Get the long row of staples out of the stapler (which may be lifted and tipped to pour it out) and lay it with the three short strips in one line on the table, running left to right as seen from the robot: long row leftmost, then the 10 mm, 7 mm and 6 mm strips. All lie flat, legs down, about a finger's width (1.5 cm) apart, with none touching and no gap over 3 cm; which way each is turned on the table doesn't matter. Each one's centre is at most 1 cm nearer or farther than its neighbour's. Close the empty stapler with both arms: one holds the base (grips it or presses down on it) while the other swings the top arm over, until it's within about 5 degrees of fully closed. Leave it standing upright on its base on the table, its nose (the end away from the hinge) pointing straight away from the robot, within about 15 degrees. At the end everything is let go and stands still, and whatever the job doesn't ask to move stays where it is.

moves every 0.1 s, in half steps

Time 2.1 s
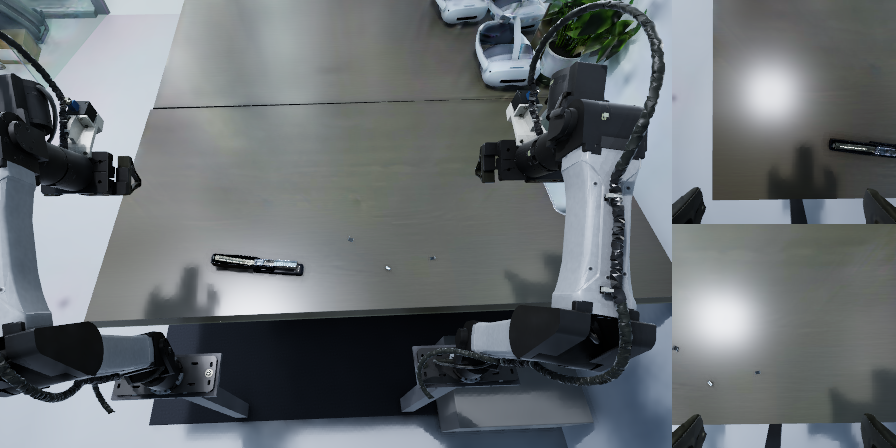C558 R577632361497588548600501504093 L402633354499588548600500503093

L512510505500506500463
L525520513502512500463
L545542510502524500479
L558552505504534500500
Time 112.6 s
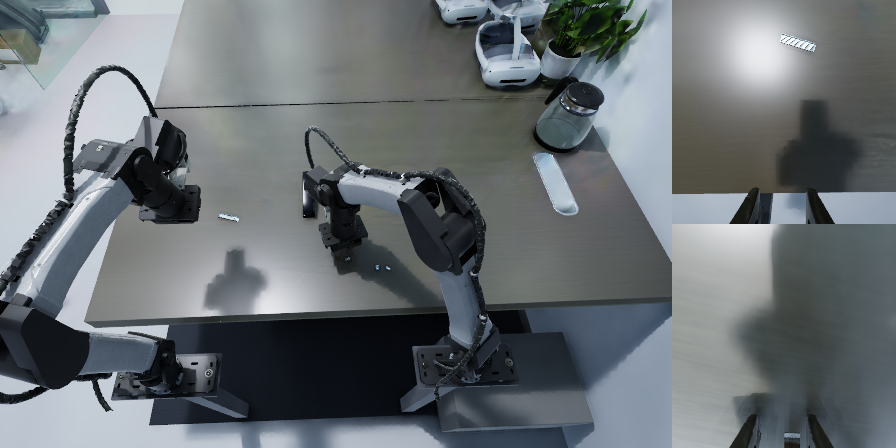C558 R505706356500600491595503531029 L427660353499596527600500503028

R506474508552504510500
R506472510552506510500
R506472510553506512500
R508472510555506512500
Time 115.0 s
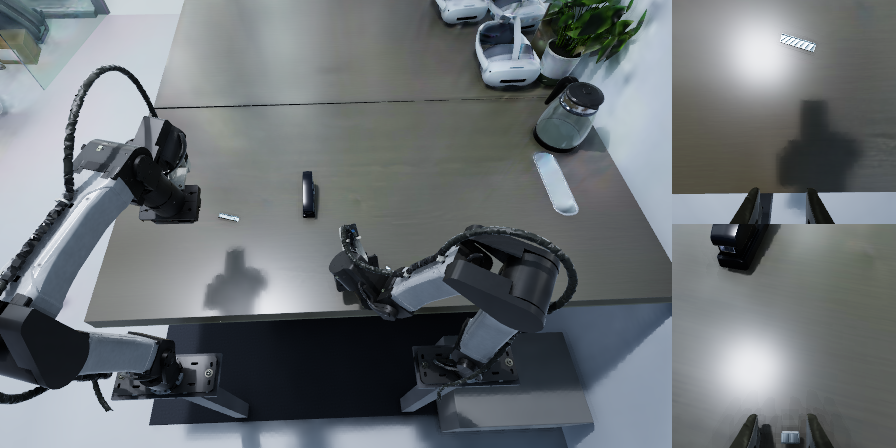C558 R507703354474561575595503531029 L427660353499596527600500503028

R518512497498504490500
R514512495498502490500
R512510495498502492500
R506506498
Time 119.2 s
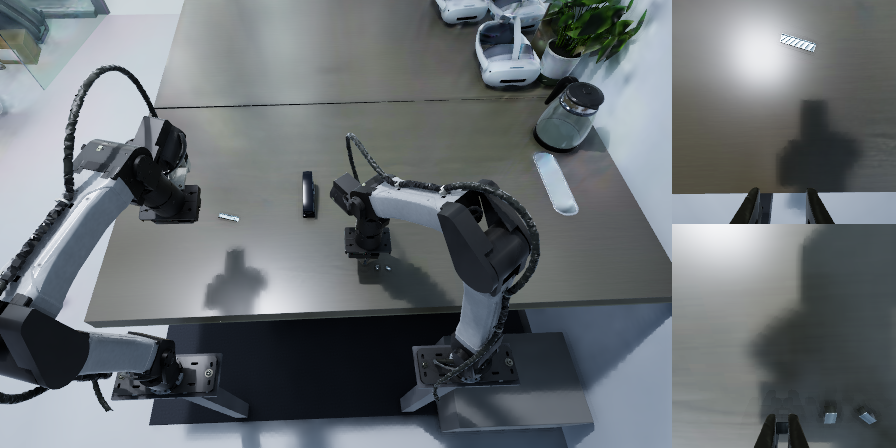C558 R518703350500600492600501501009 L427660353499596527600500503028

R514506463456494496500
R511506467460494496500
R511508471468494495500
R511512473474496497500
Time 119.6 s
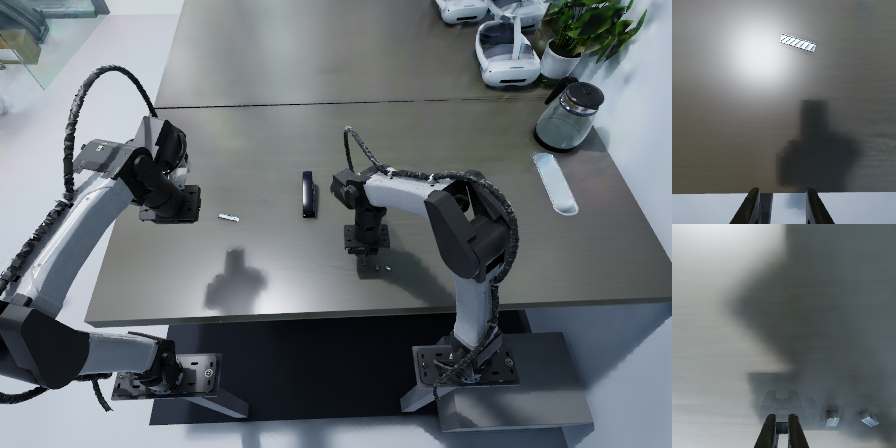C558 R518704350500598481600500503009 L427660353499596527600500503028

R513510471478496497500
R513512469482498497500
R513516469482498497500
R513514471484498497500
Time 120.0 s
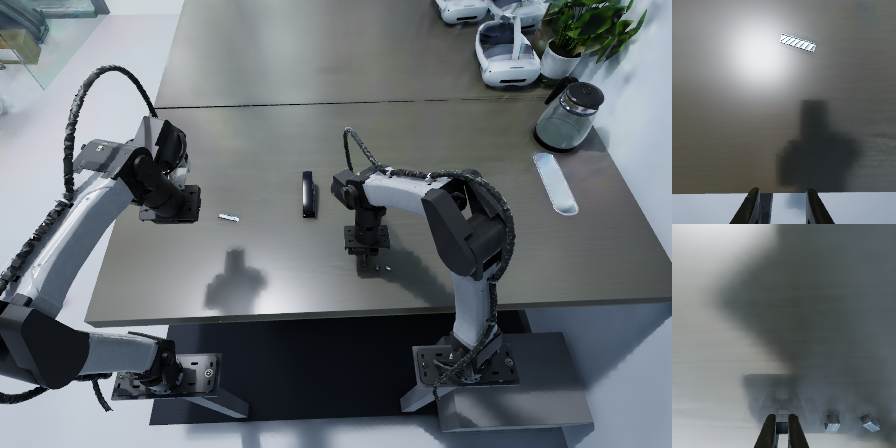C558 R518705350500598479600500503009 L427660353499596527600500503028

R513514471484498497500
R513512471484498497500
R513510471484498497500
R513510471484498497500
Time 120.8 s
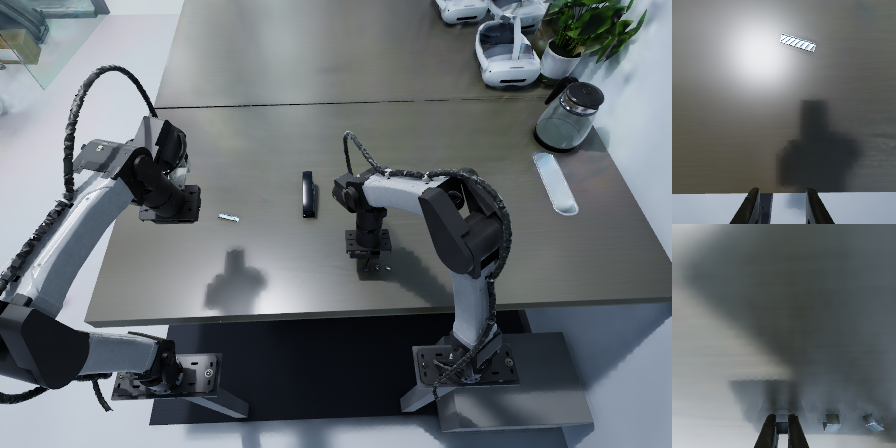C558 R519706347501596473600500504009 L427660353499596527600500503028

R504504494
R502502498
hold
hold
hold
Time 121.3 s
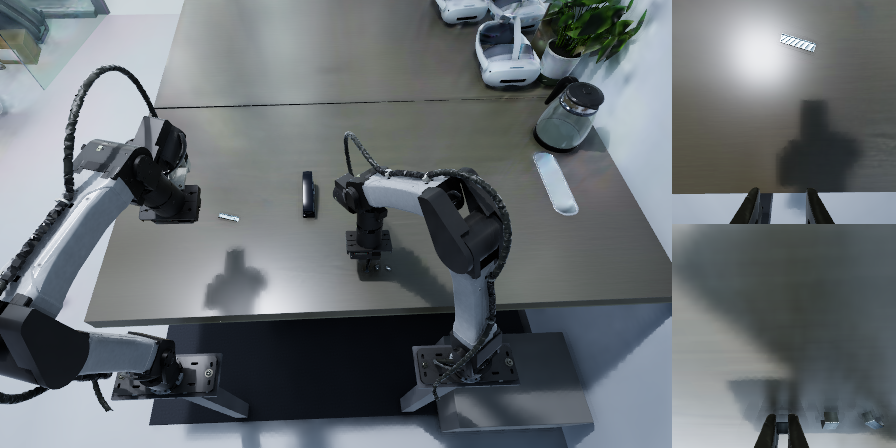C558 R520706346501596472600500504009 L427660353499596527600500503028

R500502500500500500515 L500500500500500500540
R500500500500500500515 L500500500500500500540
R500498500500500500510 L500500500500500500530
L502500500500500500508
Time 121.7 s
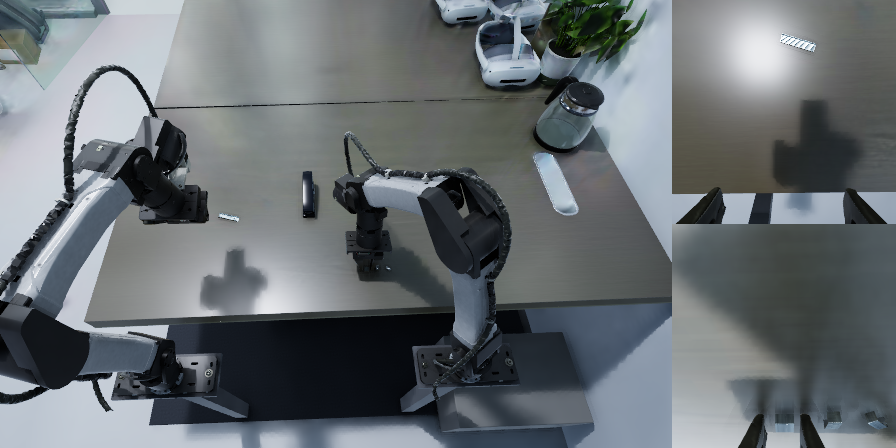C558 R519706346501596471600500504022 L427660353499596527600500503070

R498484506506500504500 L502498506
R495470512512500507500 L503496512
R493454514517500511500 L506508534506502500500
R491440520521500515500 L508518554512504499500
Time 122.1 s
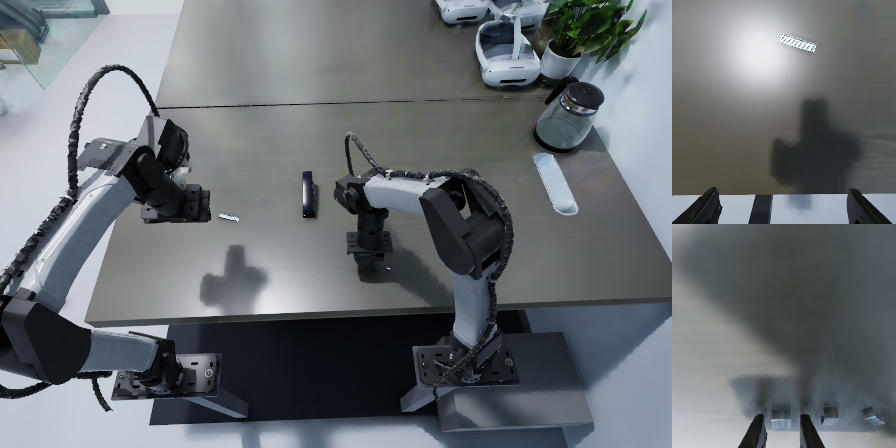C558 R520705345500596472600501504022 L427661355499596527600500503074

R495428526527500515500 L511532570526508501500
R503426526529500511500 L511548576536512500500
R523424525530500507500 L511554574546514500500
R539422524534502502500 L511542576558516499500
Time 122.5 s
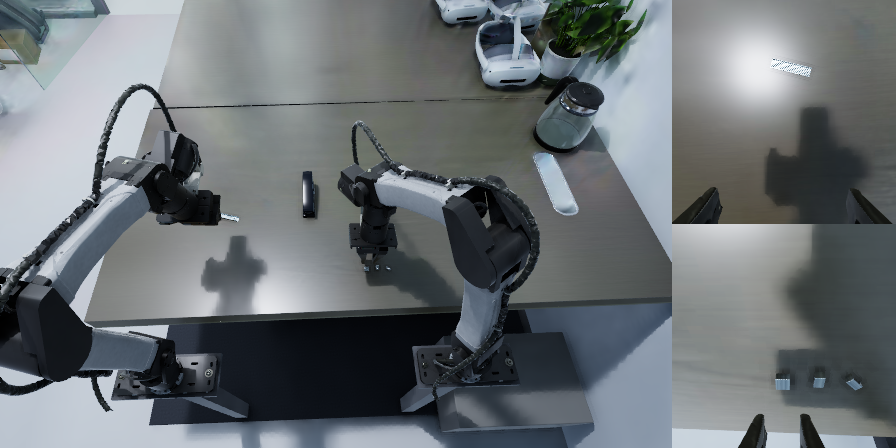C558 R521697348496598482600505503022 L429673361501593536600500498074

R555416523536502500500 L509520576564516497500
R563412525540500500500 L509506574564516497500
R559420525538498500500 L509496570558514497500
R563422523536498498500 L507498562556514495500
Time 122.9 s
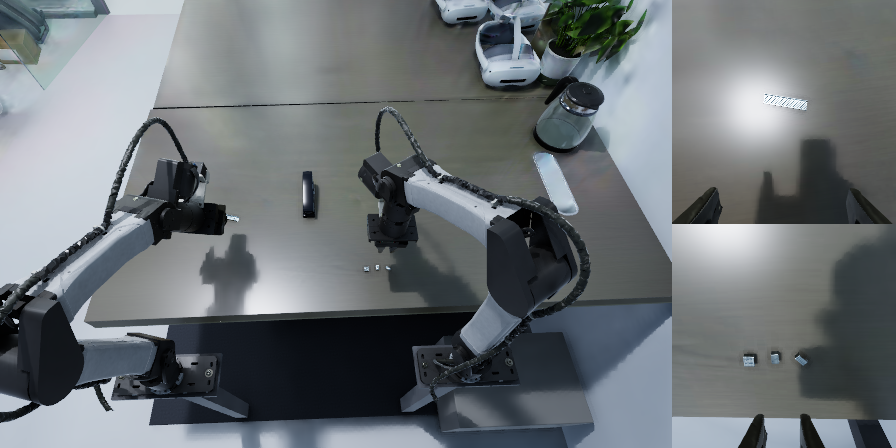C558 R530687349496600497600504502022 L429681366505584555600500491074

R563424523536498498500 L507502556556514493500
R563426523536498498500 L506502550554514494500
R565422521536498498500 L508504552556514493500
R567420521536496498500 L511502556558516491500
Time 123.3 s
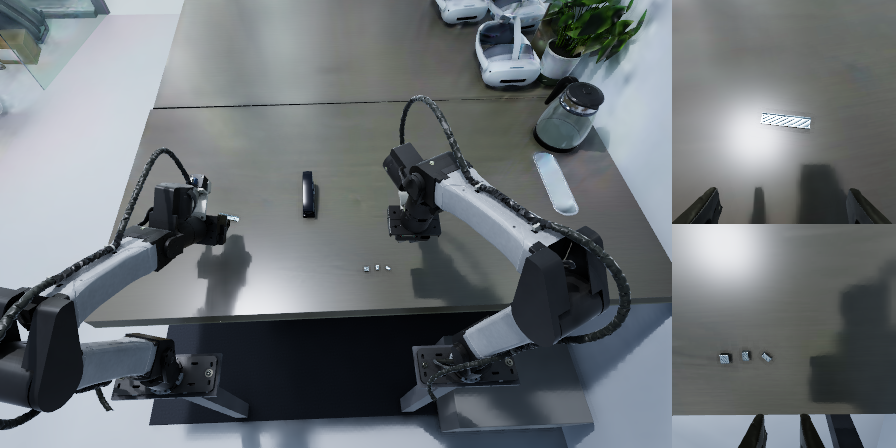C558 R540678351497599511600503502022 L429689369510573568599500486074

R565424519534496498500 L509502556556514491500
R561424521532496499500 L510502552554514492500
R555428521528494497500 L512492549554514492500
R545432524526494497500 L512482545552514492500
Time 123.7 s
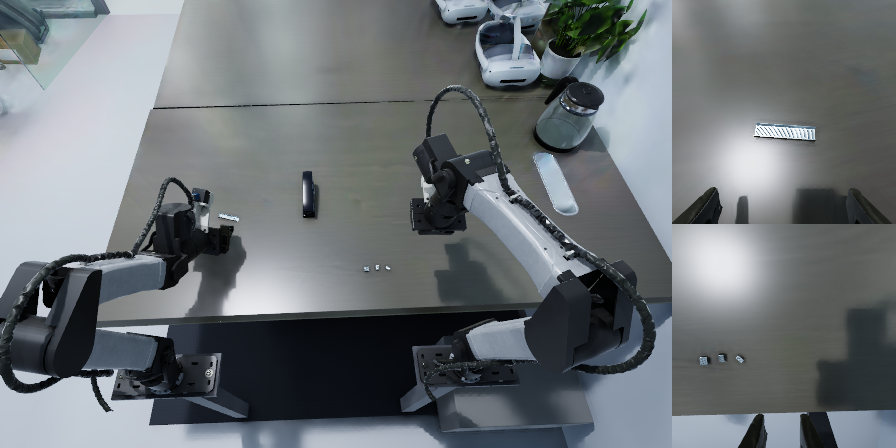C558 R550671352499598519600501501022 L428698371515562577598498482074

R535430526526494499500 L510474542550512492500
R523434527526494501500 L510462540544510494500
R513442523524496503500 L510466534536508496500
R505454520522496503500 L507470530528506497500
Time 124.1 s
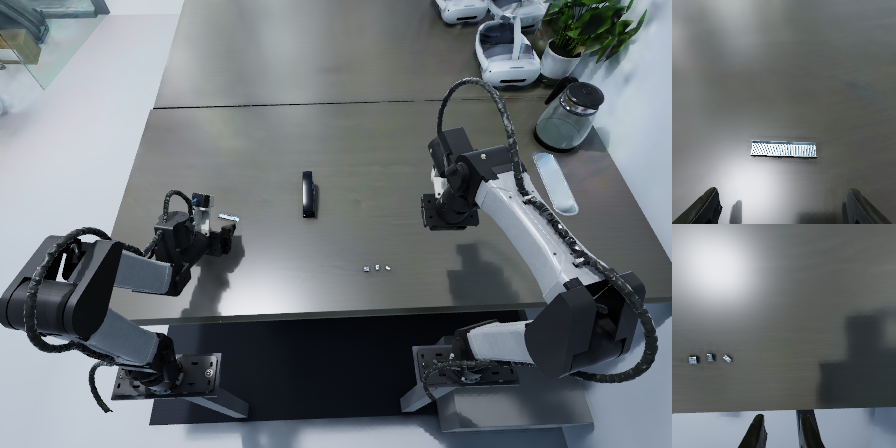C558 R554667353500598521600500503022 L429699375519552583598498479074

R501458518520496503500 L505482524522504499500
R499458520520498503500 L503492516516504499500
R499458520520500503500 L505496514514504499500
R499458520520500503500 L503496512512504499500
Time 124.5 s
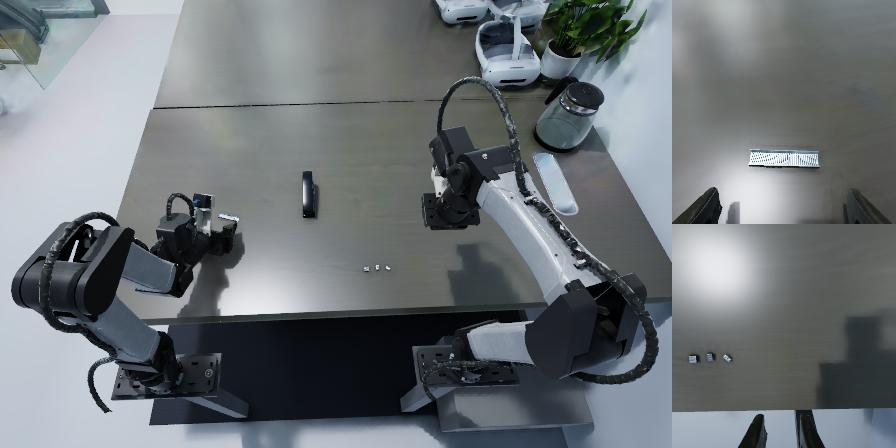C558 R554666353499597523600500504022 L429701376520549585597498478074

R499464518518500503500 L503496512512504499500
R501476514514500501500 L502492510512502499500
R501490512508500502500 L502488510512502499500
R498498508 L502486508510502500500
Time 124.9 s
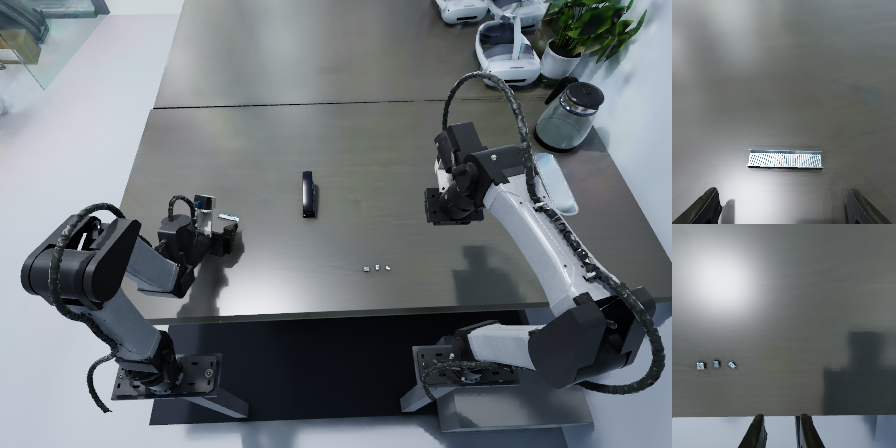C558 R554662355498596529600501504022 L429702377520548585597498478074

R498500506 L502484506510502500500
L502486506508502500500
L502488504508502500500
L502490504506502500500
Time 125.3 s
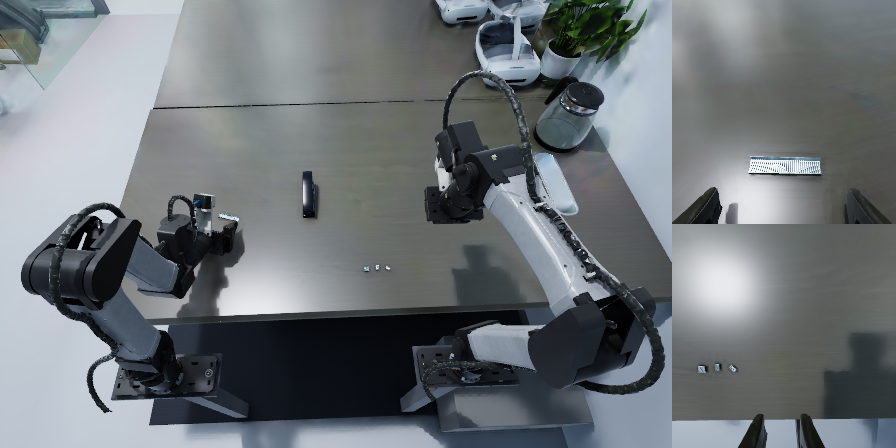C558 R554662356498595530600501504022 L429701378521546586597499477074

L502494502
hold
hold
hold
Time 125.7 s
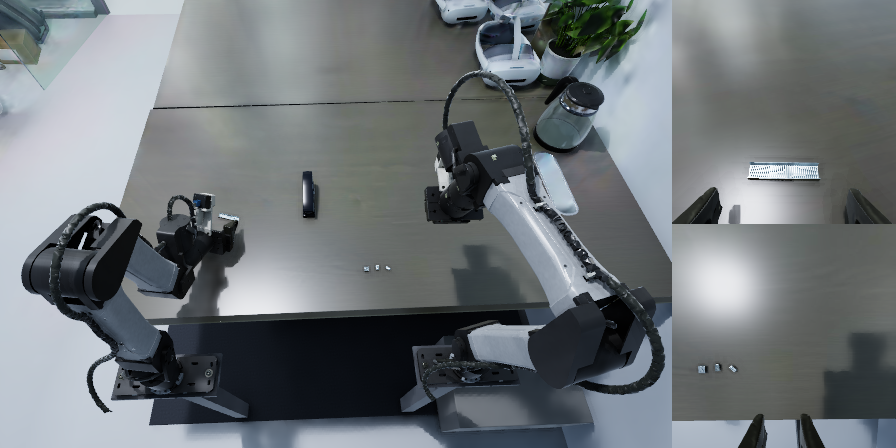C558 R554662356498595530600501504022 L430700378521544587597499477074

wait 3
L503510512
L505514522498502500500
L505514530
L508502536504504500500
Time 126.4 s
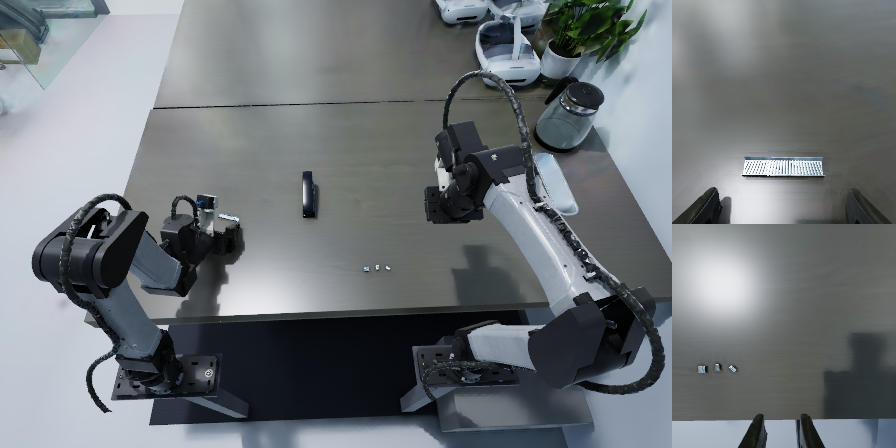C558 R554662356498595530600501504022 L430704379522548585597499476074

L505496532508502500500
L505498528506502500500
L503494520506502500500
L503494518506502500500
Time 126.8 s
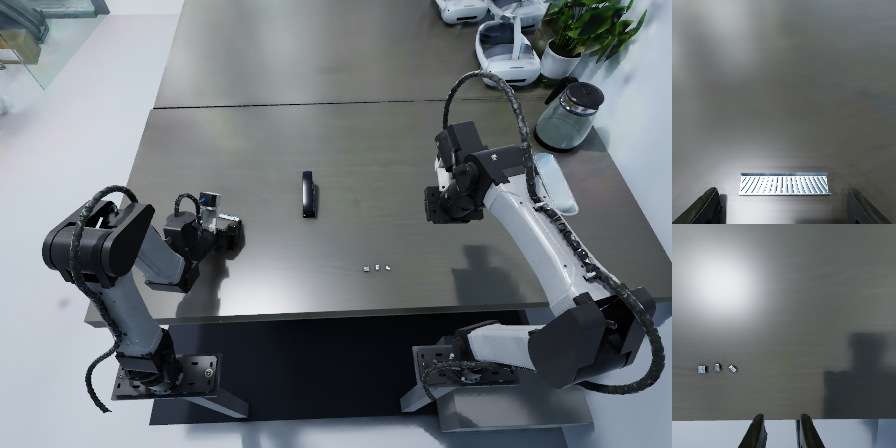C558 R554662356498595530600501504022 L430706382523547585597499475074

L502500510
L502506510
L502506508
L502506506
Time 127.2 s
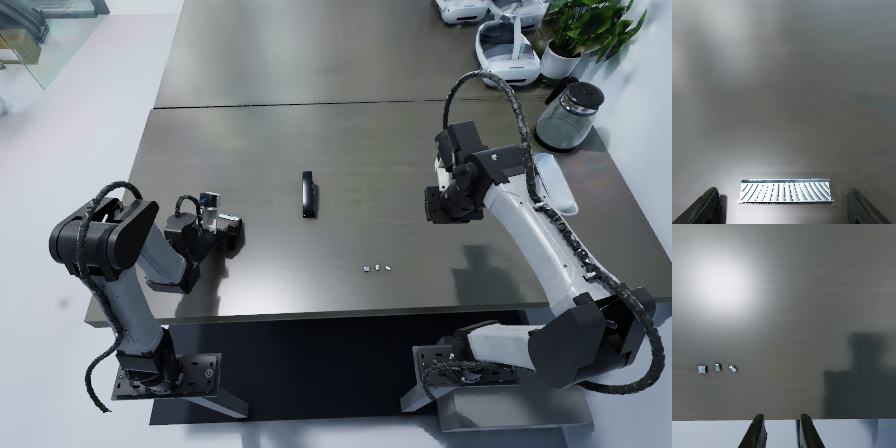C558 R554662356498595530600501504022 L431706383523544587597500475074

L502506502
L502506502
L500506502
L500506502
L500506502
L500506500
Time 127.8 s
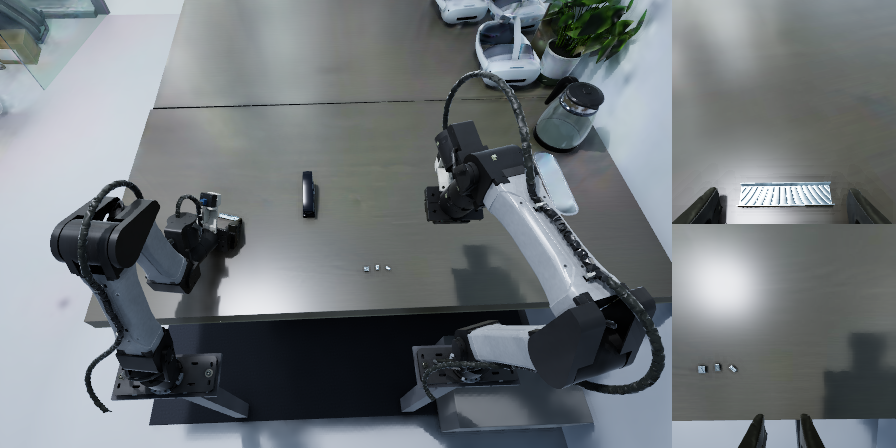C558 R554662356498595530600501504022 L431706383523544587597500474074

L500506500
L500506498
L500506498
L500504496
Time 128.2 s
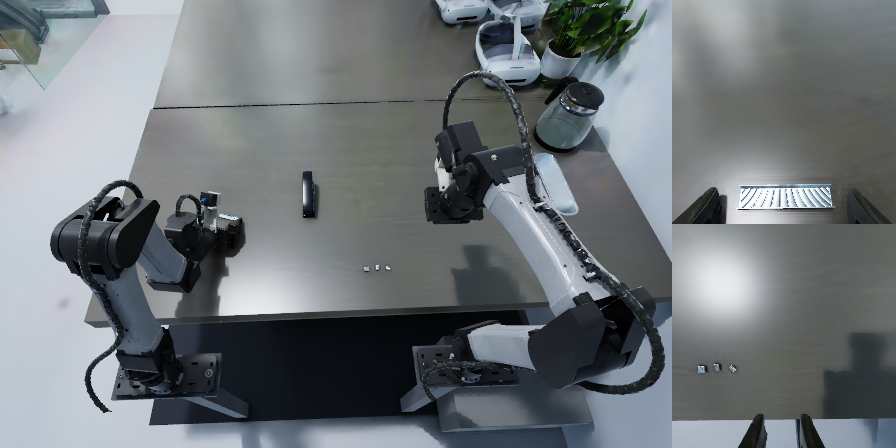C558 R554662355498595530600501504022 L431706383523544587597500474074

L500506496
L500504496
L500504496498500500474
L500504496498500500474
L502504496498500500485
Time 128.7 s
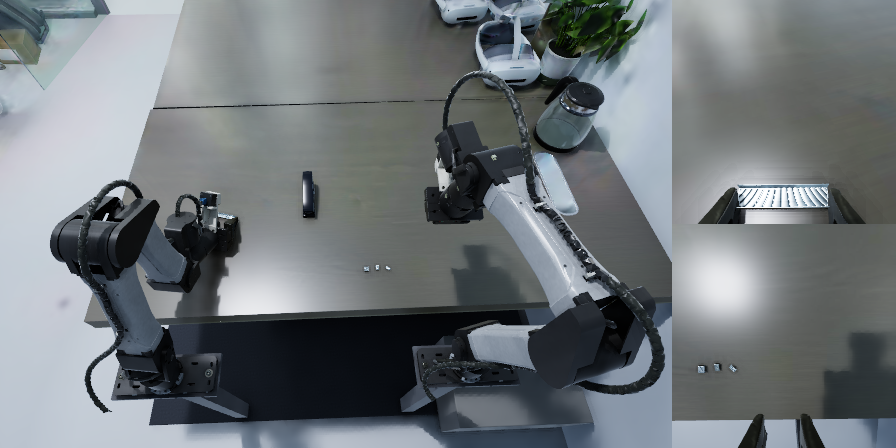C558 R554662355498595530600501504022 L430706384523544587597500475053

L502504496
L502504496
L502504494
L500480498504500500506
L496458502510500498500
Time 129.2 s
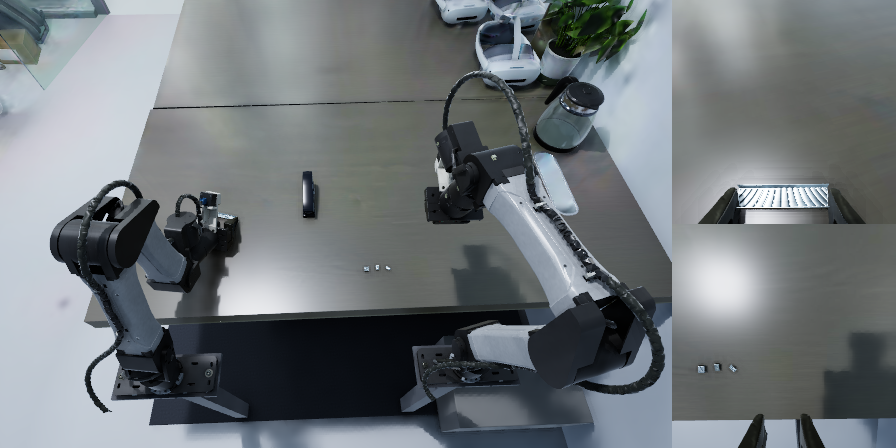C558 R554662355498595530600501504022 L430706383523544587597500475053

L502452494506498500500
L508444492506496500500
L527446483502492502500
L545456470498490504500
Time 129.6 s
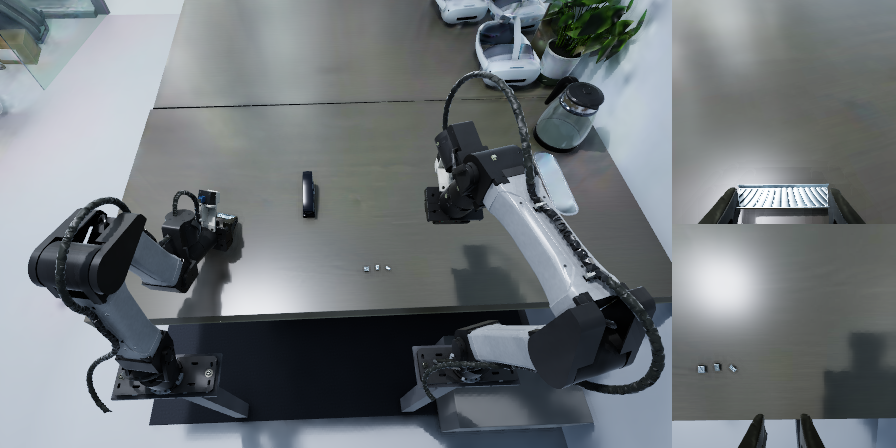C558 R554662355498595530600501504022 L433701380523546586597499475053

L558470459490488504500
L556480455486484507500
L550482456484480507500
L525484475490480506500
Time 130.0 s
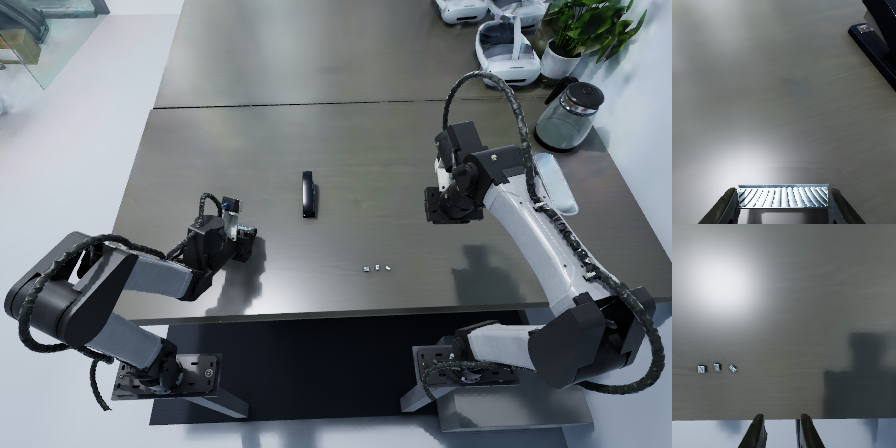C558 R554662355498595530600501504022 L446700370522556580596499473053

L527476485488480505500
L537470486486480505500
L557462479482482505500
L543464486490486502500
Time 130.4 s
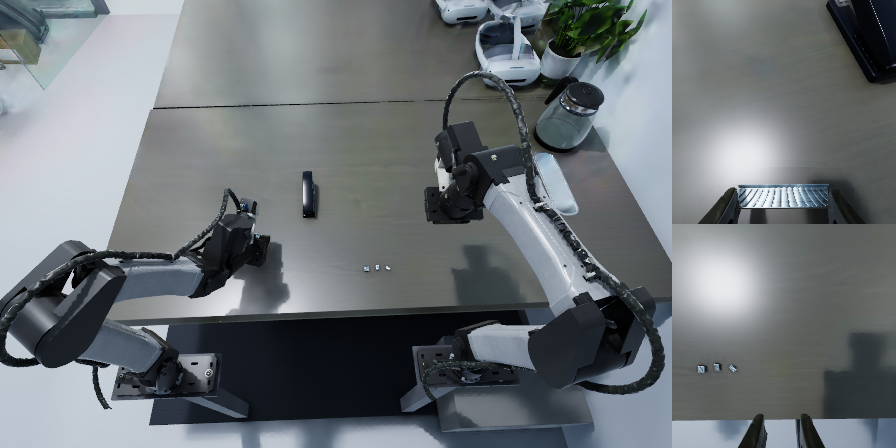C558 R554662355498595530600501504022 L456699365518566573597500476053

L537474484484484505500
L539480478476482507500
L545474484478484507500
L559476479472488505500
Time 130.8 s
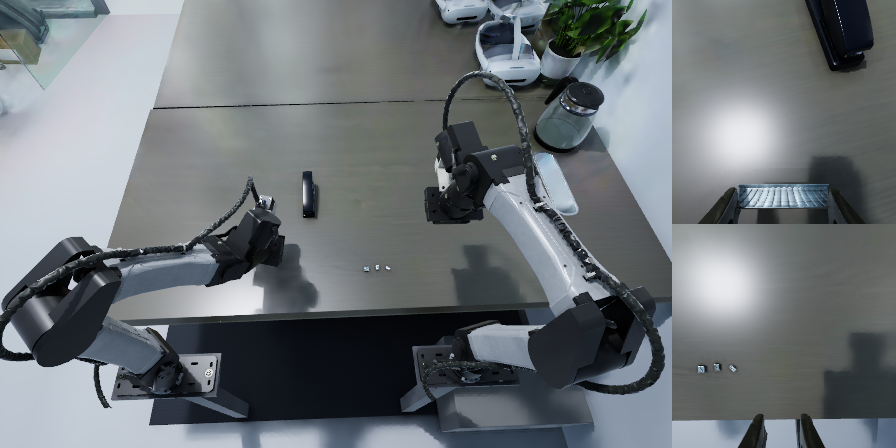C558 R554662355498595530600501504022 L464696361514576563598499479053

L551488472464486510500
L554492465457488512500
L558492461452490510500
L552494460450492510500
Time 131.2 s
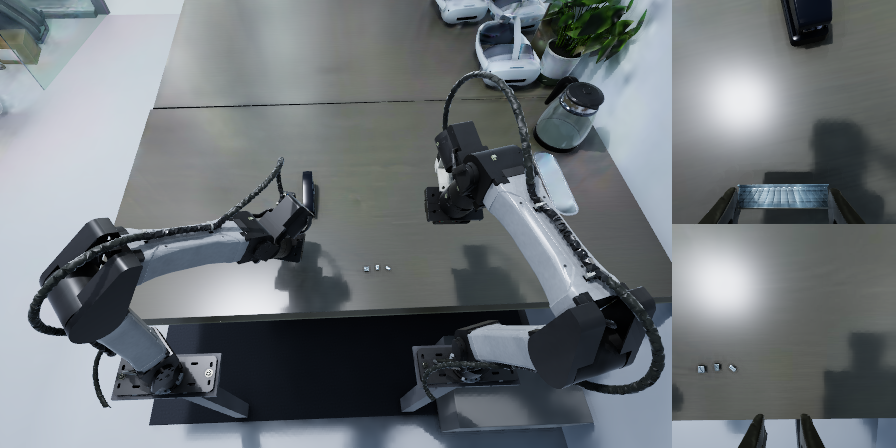C558 R554662355498595530600501504022 L475695357508589545599500483053

L548498456448492510500
L546500456446494510500
L544500454446496508500
L542500456446498508500
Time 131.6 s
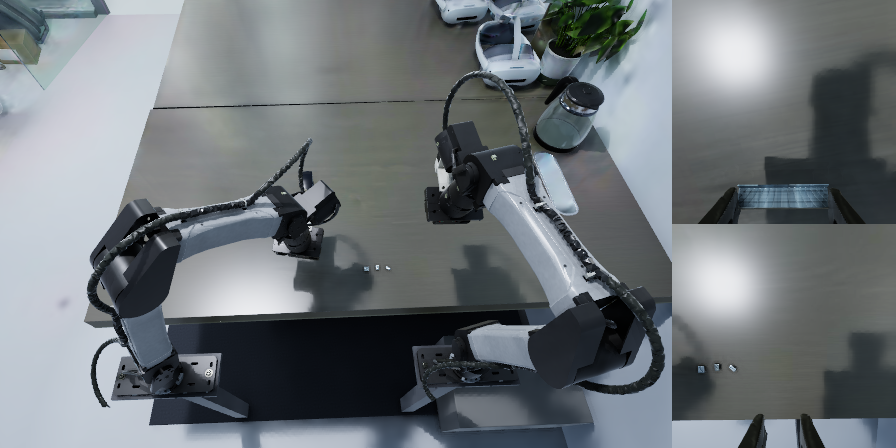C558 R554662355498595530600501504022 L483696352503598520599500486053

L540500456446498508500
L538500458444498509500
L536498460444500509500
L528498467446500508500
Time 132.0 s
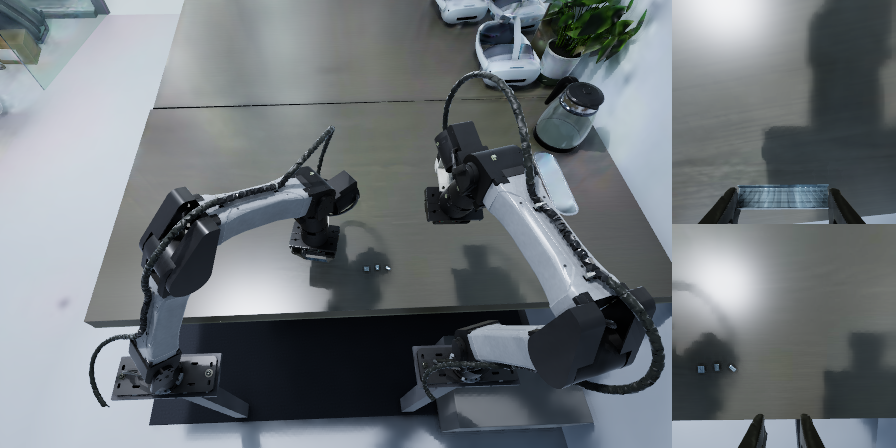C558 R554662355498595530600501504022 L491697348499600494599500487053

L523498471448500510500
L515500477454502508500
L505502486460502508500
L498502492468502507500
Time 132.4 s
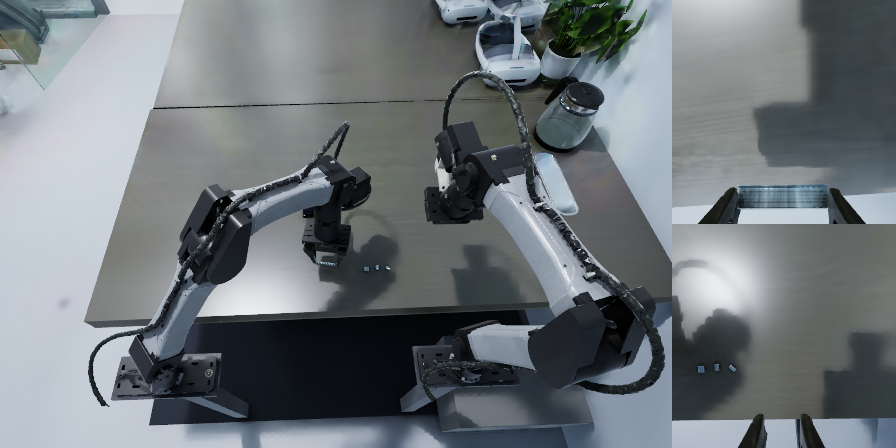C558 R554662355498595530600501504022 L496698347496596473599500487053

L498500498474502505500
L498504500480504505500
L496508502486504503500
L494512500490504502500
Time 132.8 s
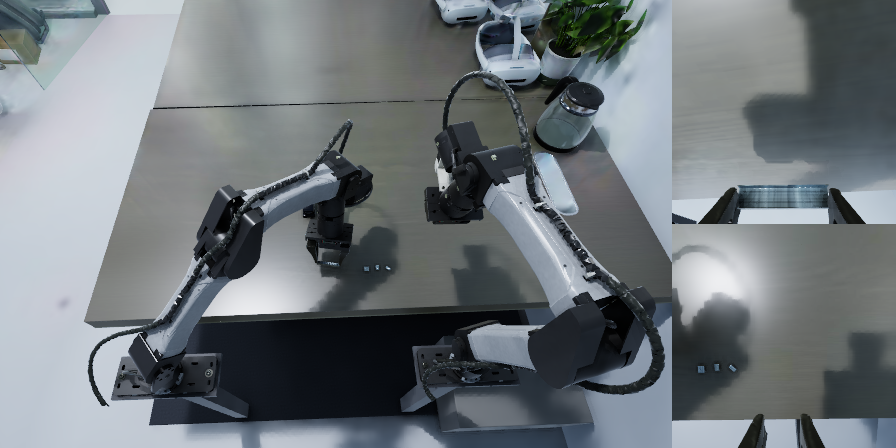C558 R554662355498595530600501504022 L497700347495593464599501487053

L494514500494502502500
L496514504
L496516504
L496520504
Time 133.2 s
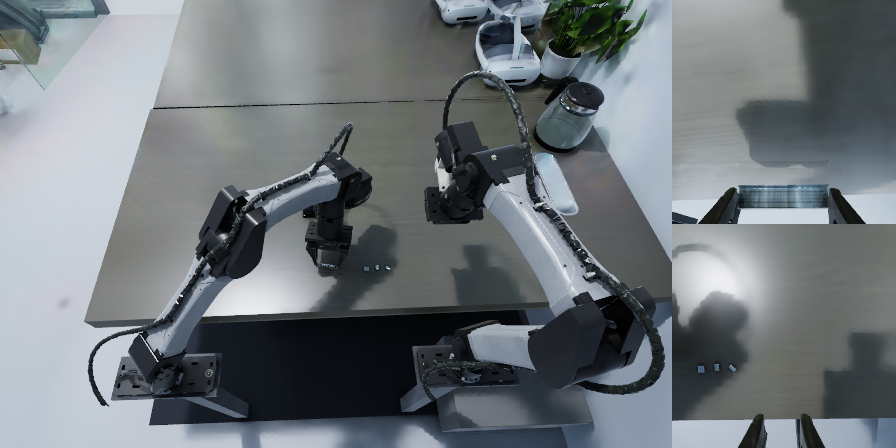C558 R554662355498595530600501504022 L496701346494593463599501487053

L496524504
L498524508
L500522510
L500524510
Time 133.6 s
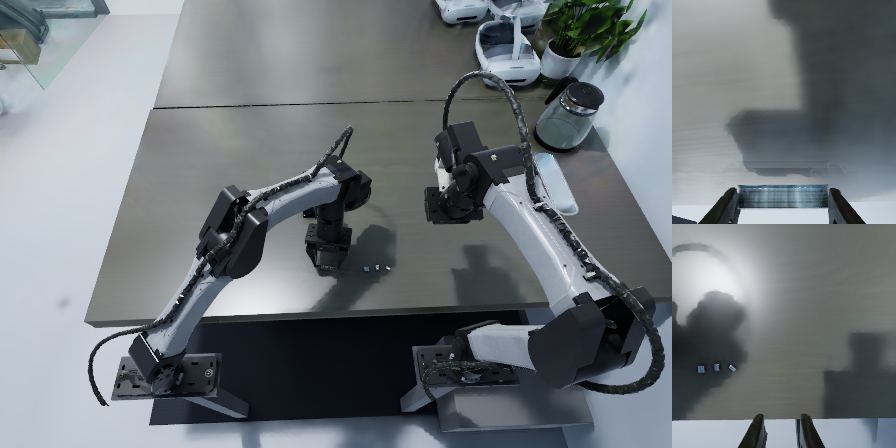C558 R554662355498595530600501504022 L496703346494592462599501487053

L496528508
L496526506
L496520508
L498514510
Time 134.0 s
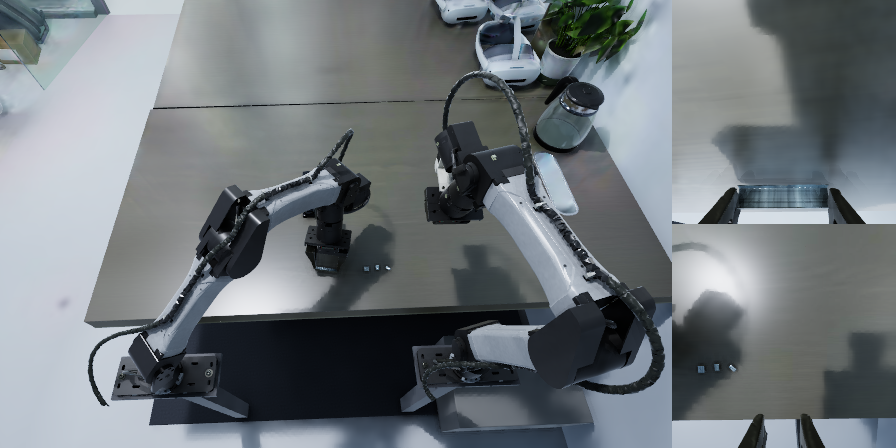C558 R554662355498595530600501504022 L496705346494592462599502487053

L498512510
L498510508
L498510506
L498510506
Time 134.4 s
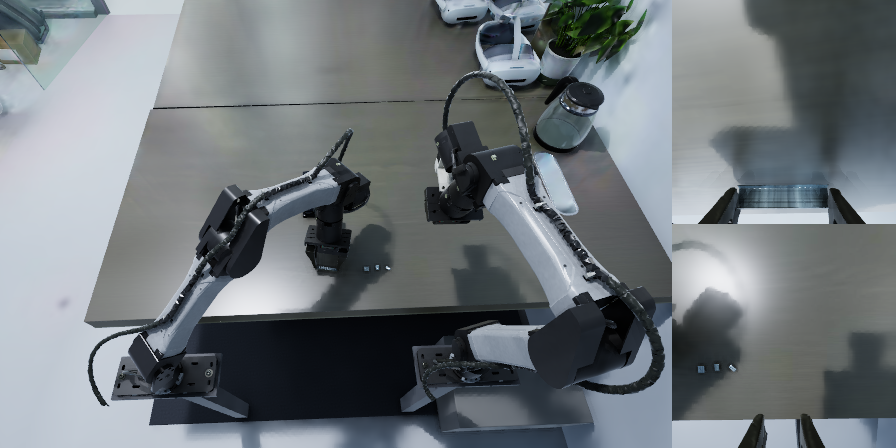C558 R554662355498595530600501504022 L496705346494592462599501487053

L498510504
L498508504
L498508504
L498508504
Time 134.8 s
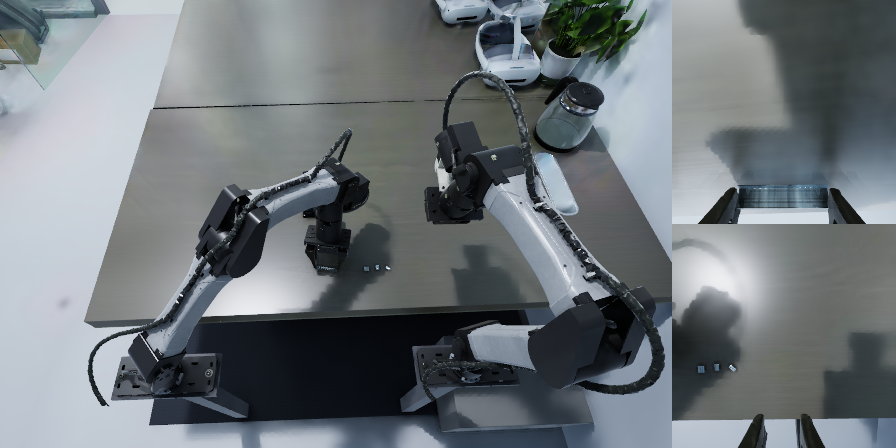C558 R554662355498595530600501504022 L496705347495592462599500487053

L500508504
L500508502
L500508502
L500508502
L500506504
L500506502
L500506502
L500506502
L500506502
L500506504
L498500500500500500522
L498496498500500500522
L498490496498500500514
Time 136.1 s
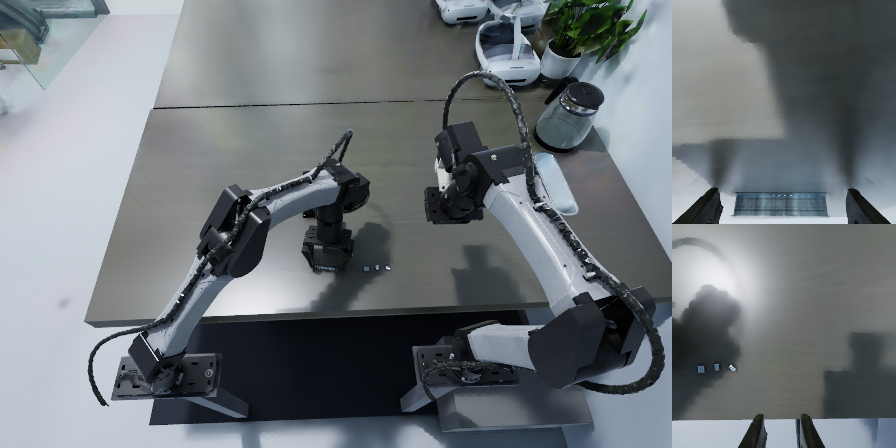C558 R554662355498595530600501504022 L496706347495592462599500487073

L500500500500500500500
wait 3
L500496502
L500490506
L507488514506500500500
L511486522514502499500
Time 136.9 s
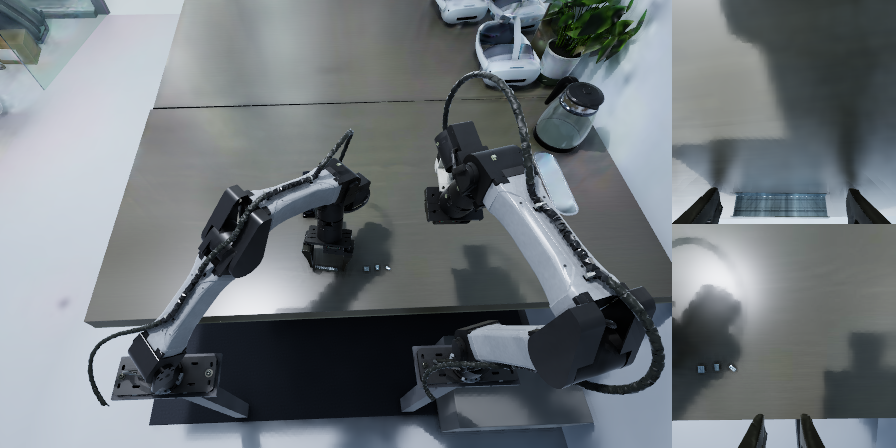C558 R554662355498595530600501504022 L496706347495592462599500487074

L513486527530502497500
L515484529544502494500
L511484528558500493500
L511482530566500491500
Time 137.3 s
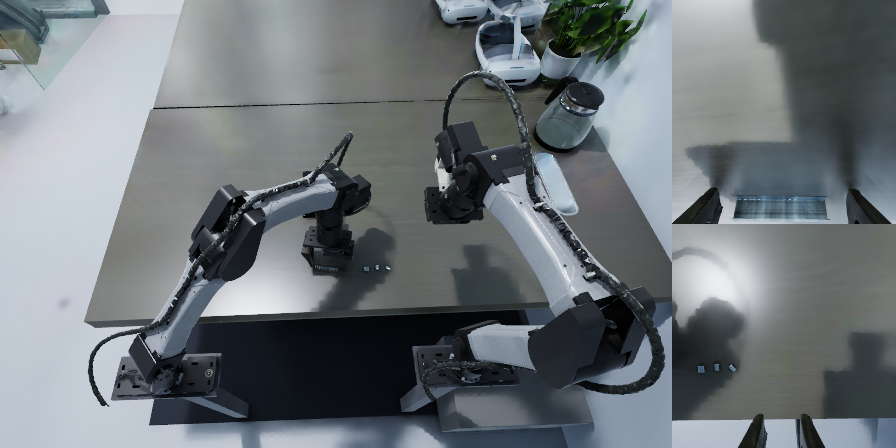C558 R554662355498595530600501504022 L496707348496597475599500486074

L511478530570498491500
L511476530568498489500
L511472530568496489500
L511468528566496489500
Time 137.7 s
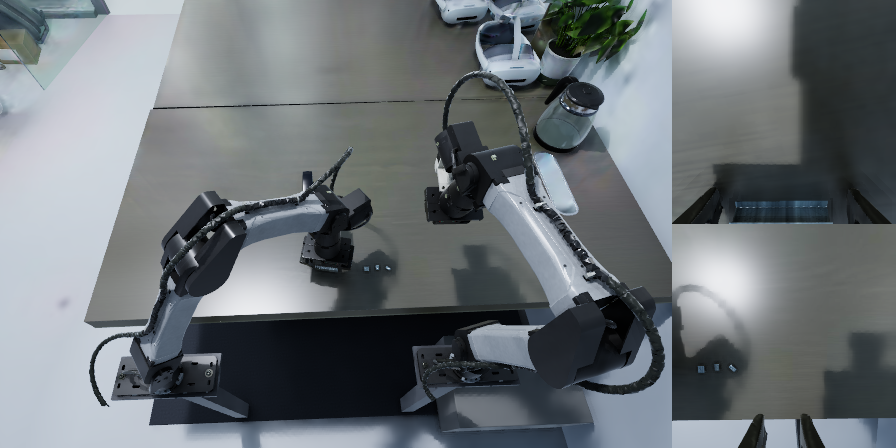C558 R554662355498595530600501504022 L496707348499600499599501484074

L511464528566494489500
L509462526566494489500
L509460526565494487500
L509458526563494485500
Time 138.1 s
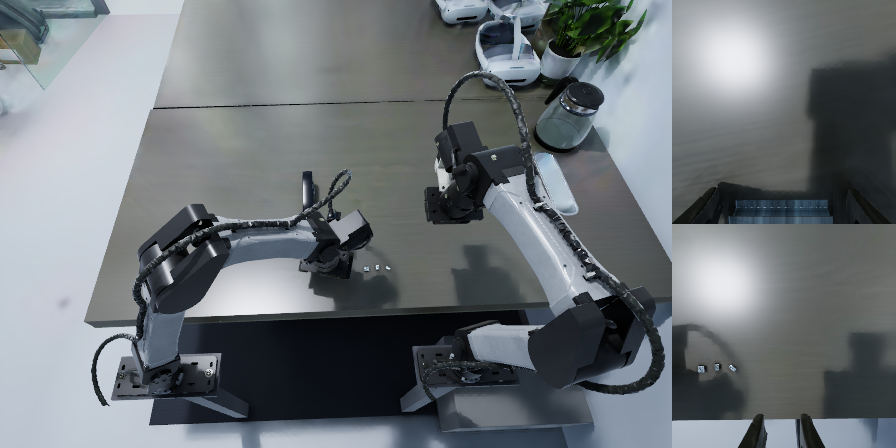C558 R554662355498595530600501504022 L496707348502595530599503483074

L511456524563494485500
L511454522563494485500
L509458518563494485500
L507460514561494483500
